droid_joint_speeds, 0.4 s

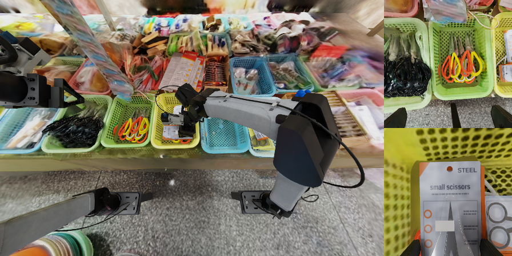R joints 43 118 89 -42 -19 -45, 299 43 83, -1 45 -89, 100 1 -1, 63. L joints 13 78 99 -85 7 12, 277 353 328, 47 -2 -88, -2 -100 2, 92. Camera 54 -11 575, 46 0 -89, -1 -100 -1

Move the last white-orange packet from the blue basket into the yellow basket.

[0.00, 0.01, 0.00, 0.00, 0.01, 0.01, 0.39, 0.00, 0.00, 0.00, 0.00, 0.00, 0.00, 0.00]
